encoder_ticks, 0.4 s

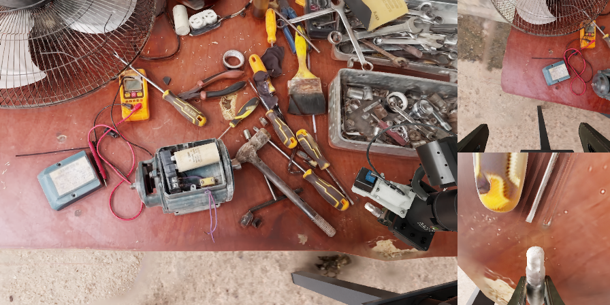R joints 5 73 33 -48 -2 -41, 179 -289 28, 5 4 -100, 72 -69 0, 18. L joints 13 77 97 -84 6 12, 272 358 306, 44 1 -90, 1 -100 0, 92. Camera 191 70 573, 28 -15 -95, -18 -98 10
2099,2875,2429,1501,2022,1577,18,2200,2925,3156,1088,2112,2183,92

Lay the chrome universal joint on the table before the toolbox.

2103,2889,2411,1514,2032,1580,5,2200,2925,3156,1088,2112,2183,92
